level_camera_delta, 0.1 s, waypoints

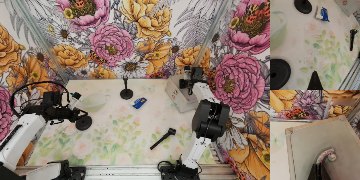R 349 621 600, -1 69 73, 100 -2 3, 11. L -285 605 335, 62 70 37, 76 -39 -52, 0. Camera 797, 0 76 65, 100 0 0

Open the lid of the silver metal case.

R515490463490541527489 L500499500500500500500
